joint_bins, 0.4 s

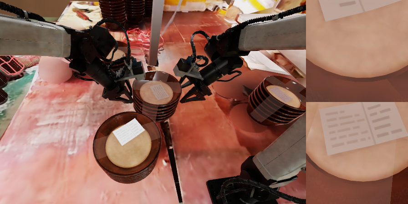R joints 2 100 69 -59 -45 -89, 299 -181 106, -3 70 -71, 100 3 -2, 60. L joints -32 112 83 -43 36 55, 309 -3 95, -10 -63 -77, -99 8 6, 33. Camera -15 -14 465, 62 -14 -78, -13 -99 7

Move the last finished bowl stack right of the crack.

131 126 127 131 136 135 165 130 128 124 129 129 131 87
